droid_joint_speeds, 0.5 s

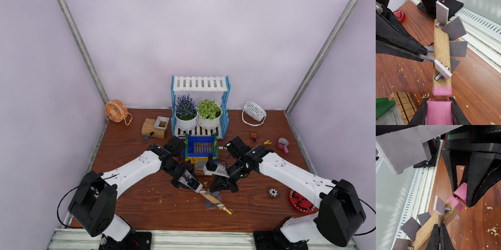R joints 35 83 59 -52 -53 -48, 151 -34 168, -34 73 -59, 93 16 -34, 3. L joints -35 88 60 -47 47 94, 176 26 140, -29 -69 -66, -74 60 -30, 26. Camera -115 58 882, 64 0 -77, 0 -100 0

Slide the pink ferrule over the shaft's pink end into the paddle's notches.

[0.00, 0.00, 0.00, 0.00, 0.00, 0.00, 1.00, 0.00, 0.00, 0.00, 0.00, 0.00, 0.00, 1.00]
